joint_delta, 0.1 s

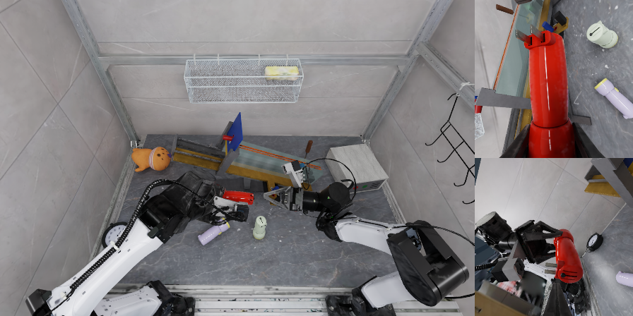R joints 27 85 33 69 -60 74, 249 -18 278, 6 99 14, 50 9 -86, 0. L joints -42 63 68 -51 -7 70, 246 118 279, 60 -38 -71, -71 16 -69, 43. Camera -114 72 896, 63 0 -77, -1 -100 0

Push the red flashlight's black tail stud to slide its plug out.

R500506500497495497500 L508496512487498505457
